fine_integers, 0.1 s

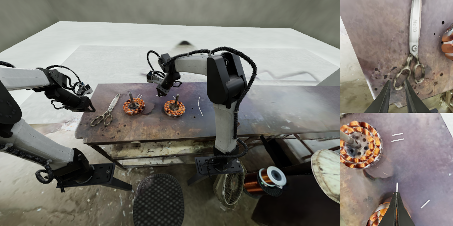R 396 -27 82, 15 40 -90, 89 -45 -5, 1. L 305 350 64, 22 -22 -95, -16 -97 19, 29. Camera -110 -32 549, 61 -8 -79, -8 -100 4
39641,-2707,8162,-24216,-14659,-5007,112,30492,34952,6386,29061,-2050,3548,2913

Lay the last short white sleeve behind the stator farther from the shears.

43064,-9250,6436,-28155,-10019,-3119,0,26550,35323,5108,26768,-3539,2086,2199
